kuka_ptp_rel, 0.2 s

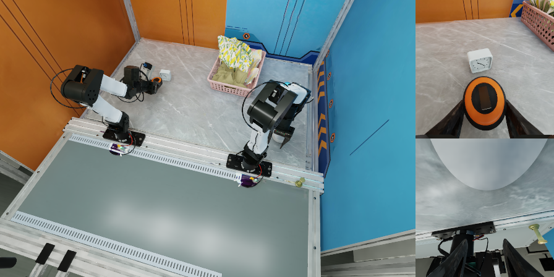R joints -30 83 50 -80 10 -13, 98 -395 68, -43 5 -90, -24 -97 6, 52. L joints -2 71 14 26 10 4, 322 264 63, 83 -21 -52, -22 -97 3, 58. Camera -461 -240 888, 52 14 -84, 26 -97 0

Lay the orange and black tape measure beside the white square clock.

R: PTP_REL {A1 -3.49, A2 -0.73, A3 -0.10, A4 0.00, A5 3.04, A6 -5.92}
R: GRIP(51.5)
L: PTP_REL {A1 1.87, A2 2.49, A3 0.76, A4 1.89, A5 -1.12, A6 -0.74}
L: GRIP(18.1)
